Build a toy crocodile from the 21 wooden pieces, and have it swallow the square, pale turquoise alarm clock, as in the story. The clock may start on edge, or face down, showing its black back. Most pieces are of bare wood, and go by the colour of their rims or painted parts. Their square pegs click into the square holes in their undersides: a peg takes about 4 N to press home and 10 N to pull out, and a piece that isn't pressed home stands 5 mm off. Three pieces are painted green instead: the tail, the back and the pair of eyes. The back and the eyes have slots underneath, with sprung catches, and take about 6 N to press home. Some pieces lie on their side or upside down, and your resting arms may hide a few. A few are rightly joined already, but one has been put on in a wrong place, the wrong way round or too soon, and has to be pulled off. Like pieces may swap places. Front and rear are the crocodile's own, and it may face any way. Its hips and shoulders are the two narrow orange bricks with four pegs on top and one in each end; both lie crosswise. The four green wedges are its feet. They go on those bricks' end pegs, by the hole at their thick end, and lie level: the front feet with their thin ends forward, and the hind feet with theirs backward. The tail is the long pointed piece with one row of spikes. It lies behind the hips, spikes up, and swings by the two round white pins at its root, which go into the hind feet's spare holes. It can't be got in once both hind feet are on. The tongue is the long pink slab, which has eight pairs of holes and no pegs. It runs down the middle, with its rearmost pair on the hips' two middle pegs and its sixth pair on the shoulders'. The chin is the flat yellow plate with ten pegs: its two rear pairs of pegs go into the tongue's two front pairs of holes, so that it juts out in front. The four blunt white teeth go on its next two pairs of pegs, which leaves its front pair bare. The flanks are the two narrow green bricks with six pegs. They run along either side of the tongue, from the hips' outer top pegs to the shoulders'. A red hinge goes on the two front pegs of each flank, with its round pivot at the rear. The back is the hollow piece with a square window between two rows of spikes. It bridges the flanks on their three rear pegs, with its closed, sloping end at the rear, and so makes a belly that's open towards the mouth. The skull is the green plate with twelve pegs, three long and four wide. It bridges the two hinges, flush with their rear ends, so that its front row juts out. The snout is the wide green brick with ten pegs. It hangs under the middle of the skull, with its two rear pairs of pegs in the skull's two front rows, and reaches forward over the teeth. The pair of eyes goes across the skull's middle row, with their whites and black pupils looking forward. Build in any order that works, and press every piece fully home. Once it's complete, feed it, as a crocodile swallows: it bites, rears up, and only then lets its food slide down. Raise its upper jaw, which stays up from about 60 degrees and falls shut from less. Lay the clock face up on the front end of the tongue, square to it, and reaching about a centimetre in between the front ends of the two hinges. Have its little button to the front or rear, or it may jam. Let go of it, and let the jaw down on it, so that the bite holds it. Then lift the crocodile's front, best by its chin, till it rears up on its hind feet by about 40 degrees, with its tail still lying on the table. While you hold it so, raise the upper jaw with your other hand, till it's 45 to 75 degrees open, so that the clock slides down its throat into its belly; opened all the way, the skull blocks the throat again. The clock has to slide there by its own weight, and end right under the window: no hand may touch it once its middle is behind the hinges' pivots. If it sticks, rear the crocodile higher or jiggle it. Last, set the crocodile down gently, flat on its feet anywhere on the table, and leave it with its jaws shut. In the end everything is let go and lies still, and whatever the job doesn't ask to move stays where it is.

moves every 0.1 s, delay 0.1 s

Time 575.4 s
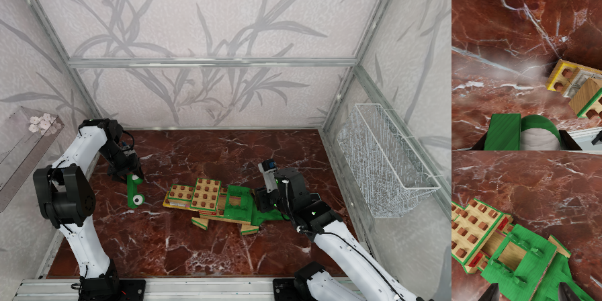C550 R522666346455561566588519543048 L416684367530595489594473522052

R430469515512483524500 L510423499526507496490
R443479514508488518500 L527437501529508494490
R454486514505491514500 L543450504531509493490
R469489513504495510500 L558464506531510490490
R478488513505498508500 L563473510530508488490
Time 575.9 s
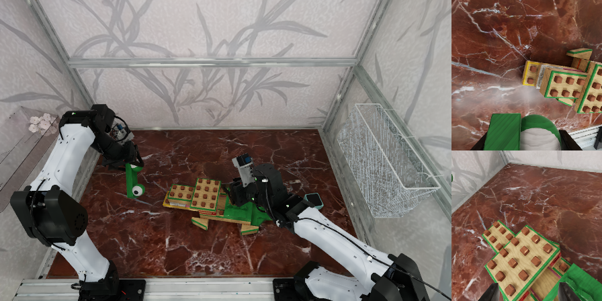C550 R500665351434548559575530559048 L424664366534593512594465505052

R486483509505499507500 L562476515530506486490
R490482507505500506500 L562474518531505484490
R493483505505500505500 L563469519532505482490
R494484505504500505500 L564465519532505480490
R495485505504500504500 L565462519531505479490
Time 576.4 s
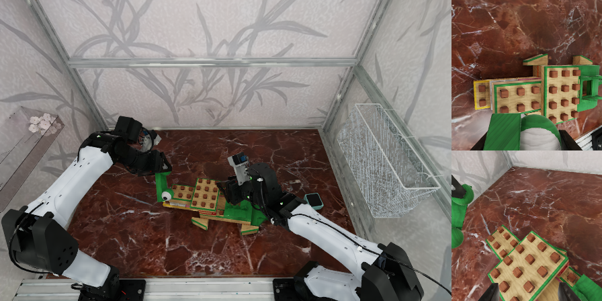C550 R497665353432545558573532560048 L449666364548583528588454485052

R495486505503500504500 L565460519530505478490
R496488504503500504500 L563463516525505479490
R497491503502500503500 L562466512522505480490
R498496501 L562465512521504480490
L563466514520504480490
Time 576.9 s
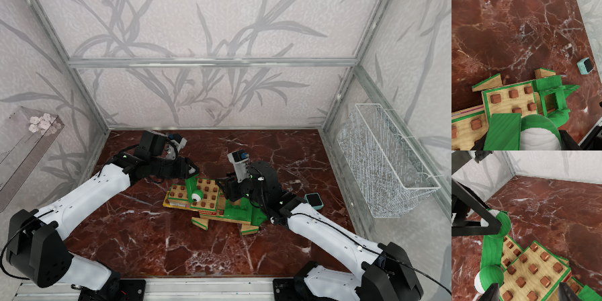C550 R495662354431541560572532561048 L474667363565567536576443467052

L544468518517501484490
L523469520514498488490
L507468519512497491490
L502469516511497493490
L501472514510497494490
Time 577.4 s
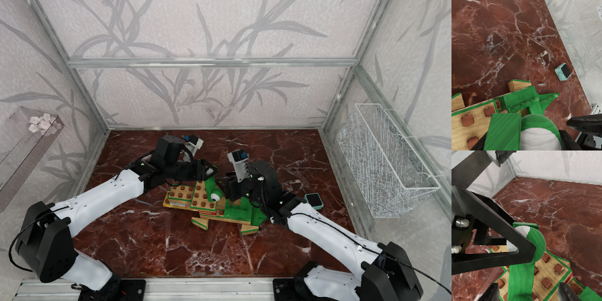C550 R495661354431540560572533561048 L488665363574557537568438460052

L500473513510498495490
L500475512509498495490
L499478509507498496490
L499481507506499497490
L500484503504500498490
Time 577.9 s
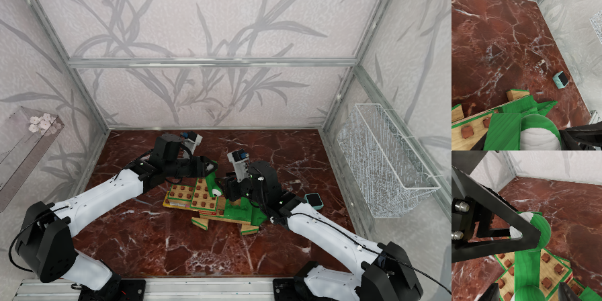C550 R495661354431540560572533561048 L488662366575552541567438458052

L500486501503500498490
L500490500
L500496499
hold
L500503499
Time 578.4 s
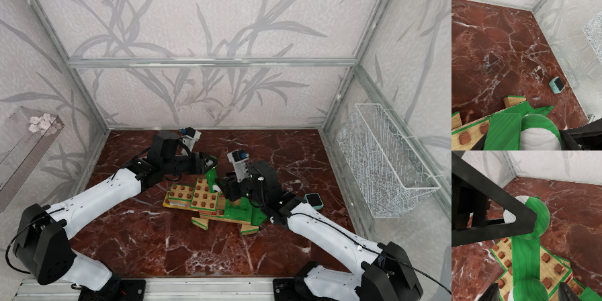C550 R495661354431540560572533561048 L488658367576549543565438456052

L500503499
L500503499
L500503499
L500503499
L500503499
L500503500
L500503499
L500503499
R498502502 L500503500
R495503504 L500503499
R490505508 L500503499
R486505511 L500503499
R489500510503501501500 L500503499
R491497510503501501500 L500502500
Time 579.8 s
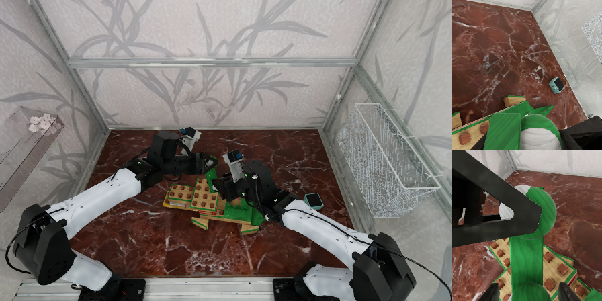C550 R492665355431543557571533562048 L488658367576549543565438456052

R492494511504501502500 L500502499
R492494512504502502500 L500502500
R494497510504502501500 L500502500
R495498508503502501500 L500502499
R495496510503502501500 L500502499
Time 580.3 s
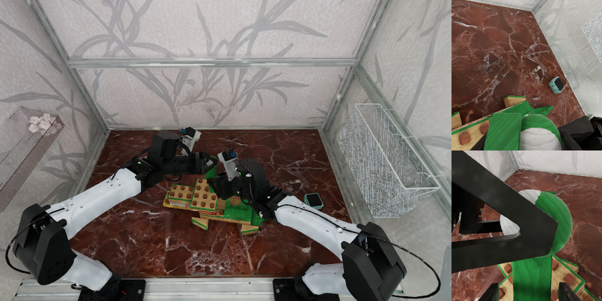C550 R488666357430543557571533563048 L488658367576549543565438456052

R494496511503502501500 L500502499
R495497510503502501500 L500502499
R497497508503502501500 L500502500
R499496506503502501500 L500502500
R500495506503502501500
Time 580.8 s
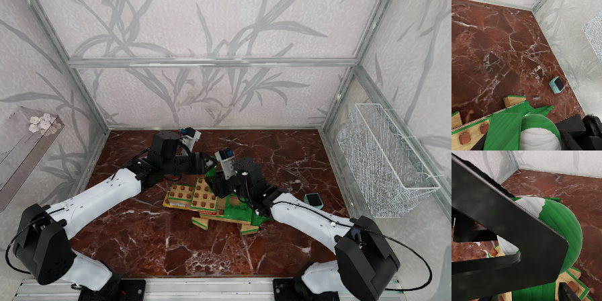C550 R486667359430543556571533563048 L488658367576549543565438456052

R500495505503502501460
R500495505503502501460
R499496503503501501471
R499496502502501502471
R499496502502501502470
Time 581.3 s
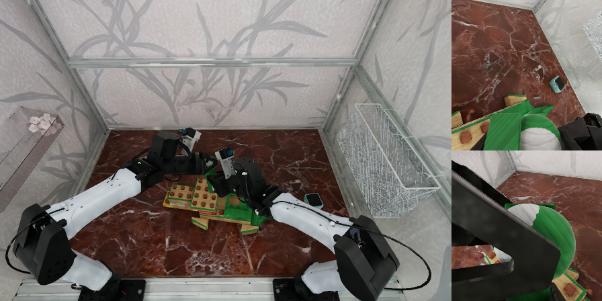C550 R486667360431543558572532562030 L488658367575549543566439456052

R499496502
R500496502
R500496502
R500496501
R500496501
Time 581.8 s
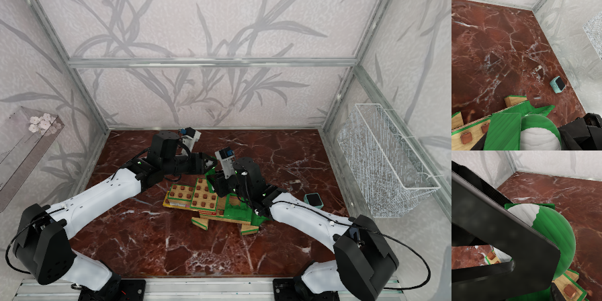C550 R486667360431543558572532562030 L488658367575549543566439456052

R500497501
R500497501
R500497500
R500497500
R500497500
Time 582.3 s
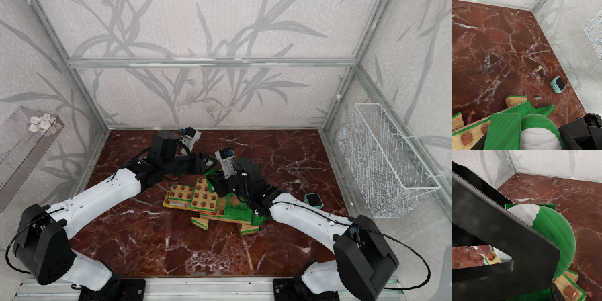C550 R486667360431542559572532562030 L488658367575549544565439455052

R500497500
R500497500
R500497500
R500497500
R500497500
R500497500 L500501500499499500517
R500498500 L500501500499499500517
R500498500 L500501500499500500515
R502506498498499497490 L499501500503502502500
R503511496496499496490 L499500500504502503500
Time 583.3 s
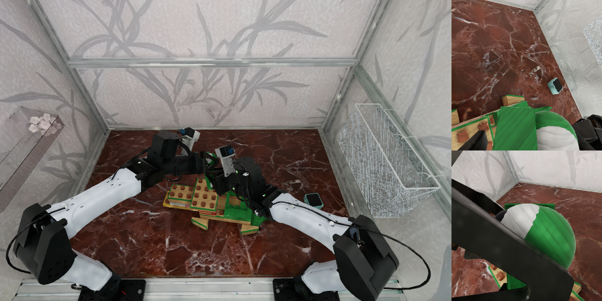C550 R485663361429536561571532563030 L488658367576549543565435460067

R503511496496499496490 L500500499504503503500
R503510496496499496490 L496498498504502503500
R503509497497499496490 L492496496503502502500
R501506498498500497490 L486492492
R500503499 L481487488
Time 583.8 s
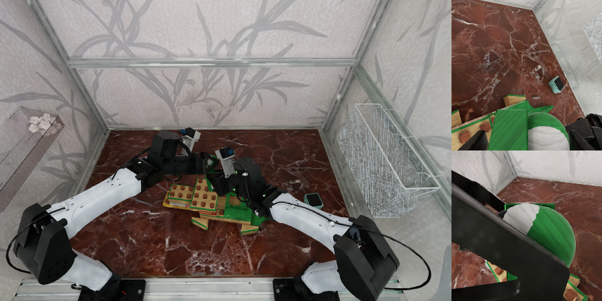C550 R486666361431540560572532562030 L488659367575550543565437457067

L476482484
R500498501 L475479481
R500501500498501499490 L479485482
R500506499494502497490 L482493484499501502500
R499509498488505494490 L476501484498499504500
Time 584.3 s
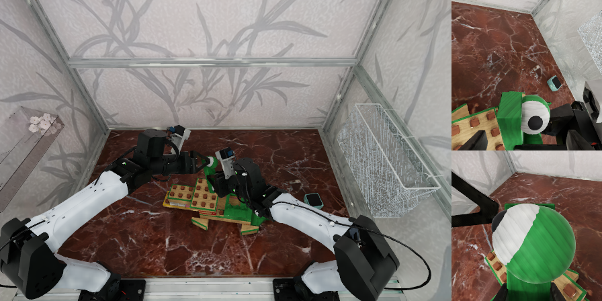C550 R487667360431543559572532561030 L481652364576548544565438456067

R497511498482508493490 L468504482498497506500
R497514498480509493490 L458507481500495509500
R499521498479510492490 L454510481501493511500
R503526497479511491490 L453515483501492513500
R503524497483509492490 L461517488500492512500
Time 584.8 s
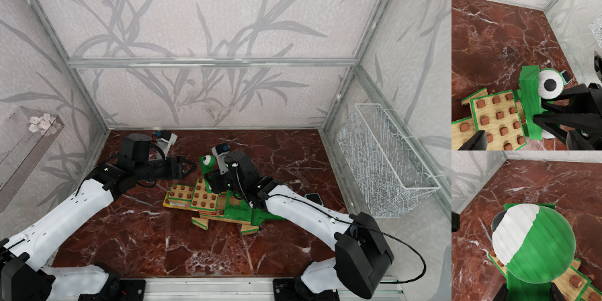C550 R485666360436553556577536553030 L470653359571553547570441460067

R502520497484509492490 L461519488500492513500
R502518498484510492490 L458519488500491514500
R500517498483511491490 L452520485500490516500
R502516498487509493490 L462514488500492513500
R503519497486510491490 L462515487499492514500
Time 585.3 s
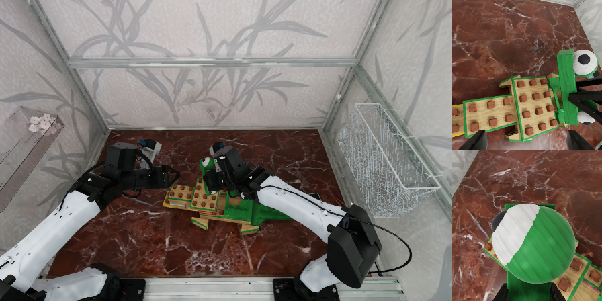C550 R484668359447568550584538539030 L454659355556563554583453469067

R504520496485511490490 L460518486497492515500
R502518498484511489490 L454521484496491517500
R502518497484512488490 L451520482495491518500
R505519496484513487490 L451521481495491518500
R506521494484513486490 L452522481494492518500
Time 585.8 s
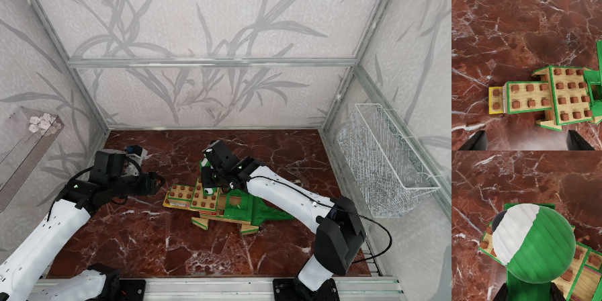C550 R482669359457578545590535526030 L440664352539572558592466479067

R507522493485514485490 L452523480492492517500
R509522493485514484490 L451522480491493517500
R509521494486514484490 L451521479491494516500
R511520494489511486490 L465517482493497512500
R511520494489512485490 L466516482493498511500
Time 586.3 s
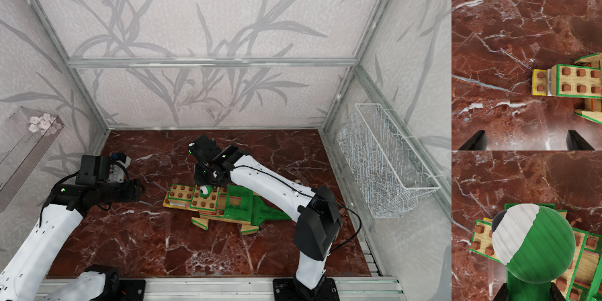C550 R481671359471588538596527510030 L422670348520581555598482492067

R511519493489512484490 L464516483493498511500
R508519494489513483490 L456518482492496512500
R510519493491510485490 L469514484493498509500
R510520494492510485490 L472514484492500508500
R508518496493510486490 L473515484492501507500
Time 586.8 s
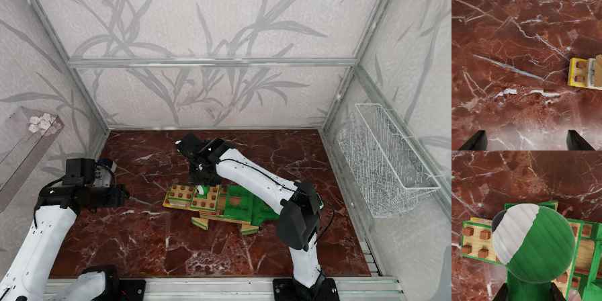C550 R480673358484593532599517499030 L409675345507586550600492498067

R504516499494510488490 L470516483492500506500
R504518498494509488490 L476515484492501505500
R507518496494508488490 L483513485493502503500
R509517496495507489490 L489512487494502502500
R510520496496506489490 L495509489495502501500
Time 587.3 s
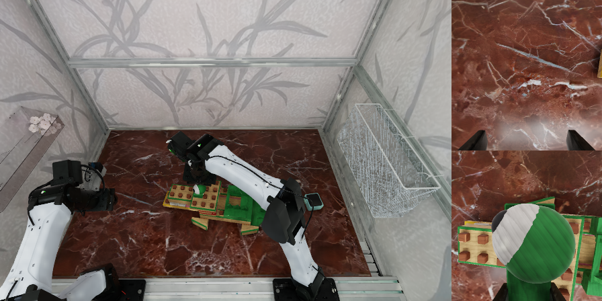C550 R477673359491595529599512491030 L398678343500589545600499502067

R511522496496506490490 L500507490496502500500
R510524497497505490490 L502506492497502500500
R509525497497505490490 L502506492497501499500
R508526497497504490490 L502505492497501499500
R508528497496504490490 L502505492
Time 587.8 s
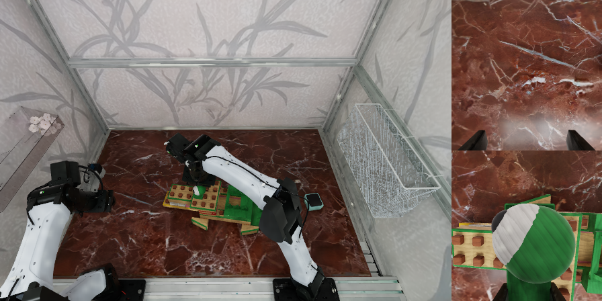C550 R478675358495596529599509488030 L397679342500590544600501500067

R509527497496504490490 L501504493
R510524497497503491490 L501503495
R510521498497503491490 L501500497
R510519497497503492490
R509518497497503492490
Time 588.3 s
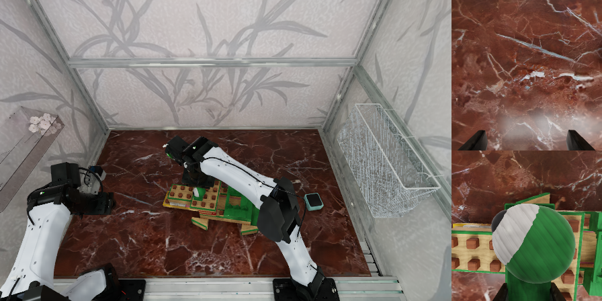C550 R477678358497596527599507487030 L397681340501591542600500499067

R509518497497503492490
R509517497497502492490
R507512497498501494490
R506506497499501496490
R504501498
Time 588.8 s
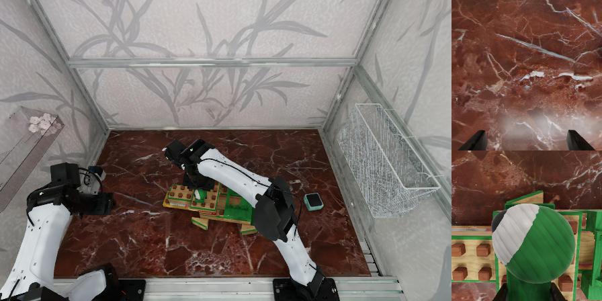C550 R479682358502597526599502485030 L397680340501591542600500499067

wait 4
R499498500
R499498500
R499498500
R499498500
R499498500
R499498500
R500501499
R501503498
R502505497500500501490
R501503497
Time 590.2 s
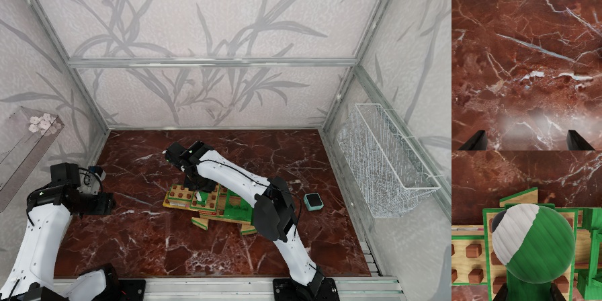C550 R480684357505597525599499485030 L397680340501591542600500499067

R499500498501501504490
R499497499502501505490
R499496500502501504490
R499494500501501504490
R499493500501501503490
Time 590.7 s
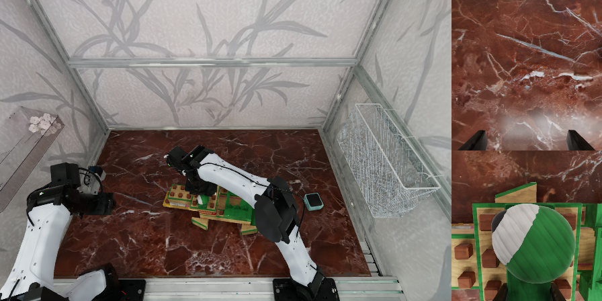C550 R481687356505597524599498484030 L397680340501591542600500499067

R500493500501501503490
R500493500501501503490
R500493500501501503490
R499494500
R499494500
R499494500
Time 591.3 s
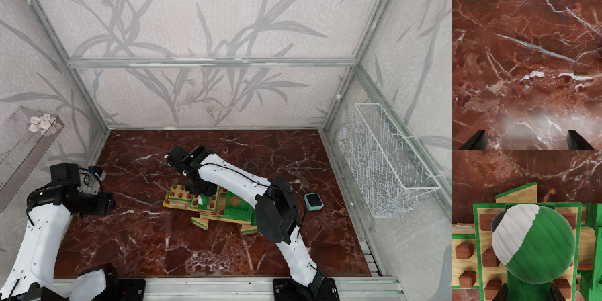C550 R481687356505597525599499484030 L397680340501591542600500499067

R499495500
hold
R498504500
R499505500
R499504500
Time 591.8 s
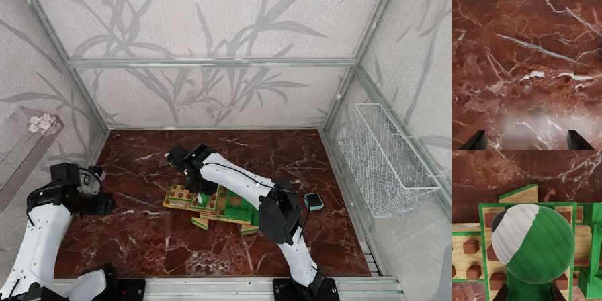C550 R481684356503597526599502483030 L397680340501591542600500499067

R499504500
R499504500
R499504501
R500504501
R499504501
R500504503
R501505505499499498490
R501504504
R502502503
R503501502
R503501502
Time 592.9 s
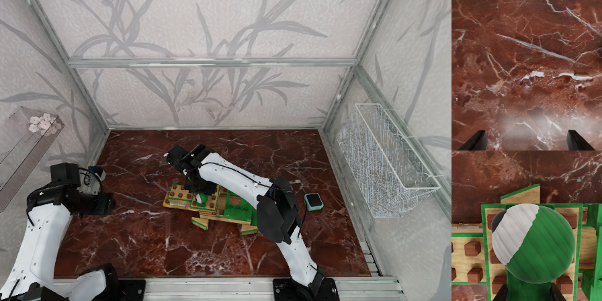C550 R480685356503597525599502484030 L397680340501591542600500499067

R503501502
R504501502
R503501501
R502501501
hold
hold
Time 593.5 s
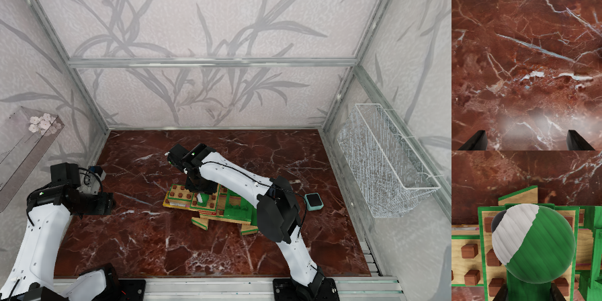C550 R481685357503597525599501484030 L397680340501591542600500499067

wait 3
R500501499
R500503499
R500504499
R499505498
R500507497
R500508497
R500507497501500500490
R500505498
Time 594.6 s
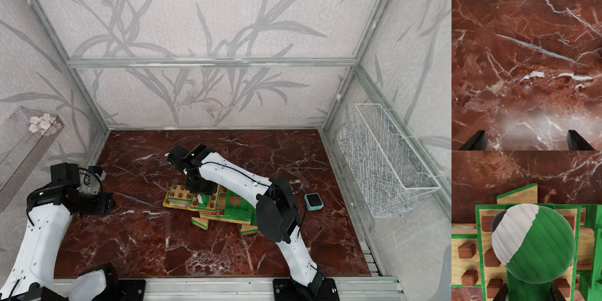C550 R481686356504597524599500484030 L397680340501591542600500499067

R501504499502499500490
hold
R500501500
R500500500502501500490
R500500501
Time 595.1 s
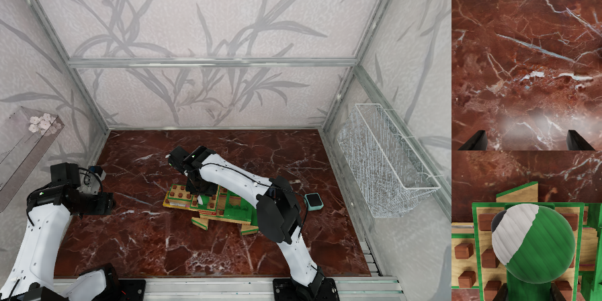C550 R481687356503597524599501485030 L397680340501591542600500499067

R500500501501503500490
R500500501501503500490
R500500501501503500490
R501500501501502500490
R501500501501501500490
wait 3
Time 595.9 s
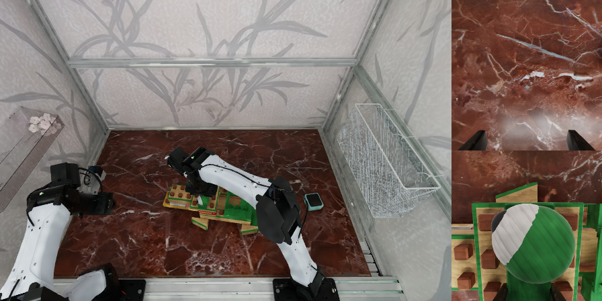C550 R481688356504597526599500484030 L397680340501591542600500499067

hold
R502507496497500499490
R504515492494500497490
R508530485489500494490
R513545477483500490490
R510538481486500492490
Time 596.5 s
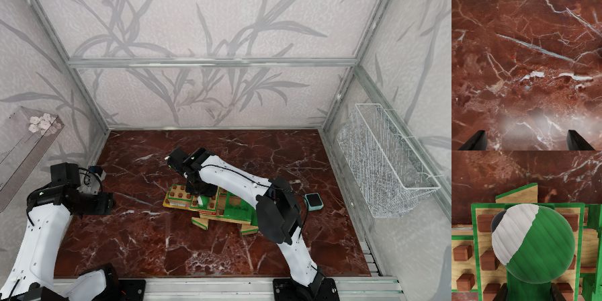C550 R481688356504596526599500484030 L397680340501591542600500499067

R509533486489500493490
R509533486489500492490
R509533486489500492490
R509534482486500492490
R509535479485500492490
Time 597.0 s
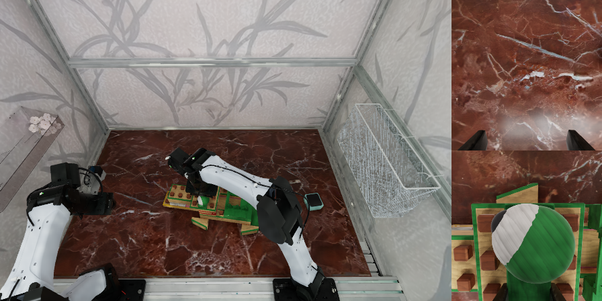C550 R481688356503596526599501484030 L397680340501591542600500499067

R509535479485500492490
R510535480485500492490
R507525487489500494490
R504516493494500496490
R503511495496500497490
R501506497497500499490
R500507497497500499490
R501507497497500499490
R501507496496500498490
R501507496496500498490
R501507496497500499490
R500507497497500499490
R501507497497500499490
R501507497497500499490
R500507497497500499490
R500506497497500499490
R500506497497500499490
R501506498
R501506498
R501506498
R501506498
R501506498
R501506498
R501505498
R501506498
R501506498498500499517
R501506498498500499517
R501505498498500499515
